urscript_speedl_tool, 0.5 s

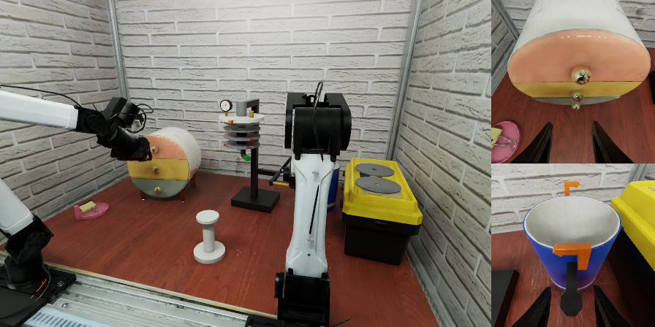R 219 336 793, 42 42 80, 89 0 -46, 45. L -337 259 825, 11 60 79, 99 -1 -13, 43. Camera 462, 0 32 95, 100 0 0

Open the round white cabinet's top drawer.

speedl(in_tool([0.001, 0.000, 0.000, 0.00, 0.00, 0.00]), a=5) # right
rq_move(131) # right
speedl(in_tool([0.013, 0.025, 0.001, -0.01, 0.00, 0.01]), a=5) # left
rq_move(134) # left
